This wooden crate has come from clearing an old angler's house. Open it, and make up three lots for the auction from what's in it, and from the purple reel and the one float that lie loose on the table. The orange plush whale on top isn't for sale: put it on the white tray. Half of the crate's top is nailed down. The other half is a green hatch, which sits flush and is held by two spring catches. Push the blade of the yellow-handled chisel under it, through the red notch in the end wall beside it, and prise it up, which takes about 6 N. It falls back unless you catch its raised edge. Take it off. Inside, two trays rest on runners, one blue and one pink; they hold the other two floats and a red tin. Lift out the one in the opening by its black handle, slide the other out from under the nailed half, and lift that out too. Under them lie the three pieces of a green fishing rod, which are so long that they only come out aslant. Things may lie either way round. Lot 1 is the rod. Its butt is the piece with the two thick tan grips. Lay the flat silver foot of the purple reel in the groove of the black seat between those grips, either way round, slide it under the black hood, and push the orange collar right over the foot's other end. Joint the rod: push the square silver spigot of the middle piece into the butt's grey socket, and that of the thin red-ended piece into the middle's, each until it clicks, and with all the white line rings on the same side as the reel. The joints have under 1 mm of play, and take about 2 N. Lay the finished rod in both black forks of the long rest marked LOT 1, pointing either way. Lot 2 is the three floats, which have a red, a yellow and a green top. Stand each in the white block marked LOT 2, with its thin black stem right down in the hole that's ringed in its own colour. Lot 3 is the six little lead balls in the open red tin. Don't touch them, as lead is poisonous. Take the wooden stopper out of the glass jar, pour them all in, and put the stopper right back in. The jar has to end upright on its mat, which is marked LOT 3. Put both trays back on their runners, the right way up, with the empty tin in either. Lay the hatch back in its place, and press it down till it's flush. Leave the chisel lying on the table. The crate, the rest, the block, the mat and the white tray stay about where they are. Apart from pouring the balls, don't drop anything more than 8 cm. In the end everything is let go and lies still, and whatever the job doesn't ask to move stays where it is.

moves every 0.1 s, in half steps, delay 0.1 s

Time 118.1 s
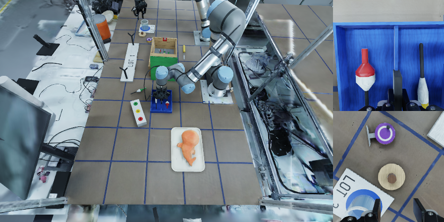C561 R441710630499600500417499445046 L498745411500600500400500500019

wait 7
L500462500
L500424500
L498378500
L498346500
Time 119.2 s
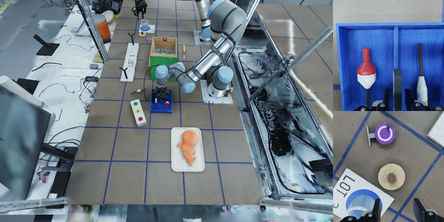C561 R441710630499600500417499445046 L498742411500600500400500500024

L500336500
L500332500
L502372502
L502412502
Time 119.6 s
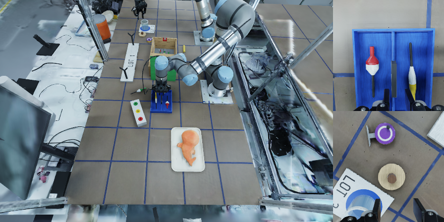C561 R441710630499600500417499445046 L498723410500600500400500500024

L502450502
L500474500
L500488500
L500494500
